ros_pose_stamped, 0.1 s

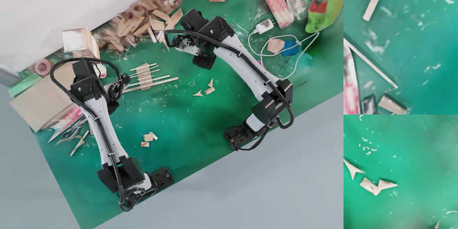R 294 -164 191, -1 0 -100, 66 -75 0, 40. L 320 199 167, -3 -1 -100, -96 -28 4, 39. Camera 87 71 1225, 9 -5 -99, -48 -88 0
right_pose: {position: {x: 0.2940, y: -0.1644, z: 0.1906}, orientation: {x: -0.937, y: -0.350, z: 0.004, w: 0.001}}
right_gripper: {position: 0.0397}
left_pose: {position: {x: 0.3205, y: 0.1988, z: 0.1671}, orientation: {x: 0.799, y: -0.602, z: -0.009, w: 0.016}}
left_gripper: {position: 0.0391}

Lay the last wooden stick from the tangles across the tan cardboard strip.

right_pose: {position: {x: 0.2939, y: -0.1643, z: 0.1907}, orientation: {x: -0.937, y: -0.350, z: 0.004, w: 0.001}}
right_gripper: {position: 0.0402}
left_pose: {position: {x: 0.3063, y: 0.2118, z: 0.1822}, orientation: {x: 0.812, y: -0.584, z: -0.006, w: 0.004}}
left_gripper: {position: 0.0400}
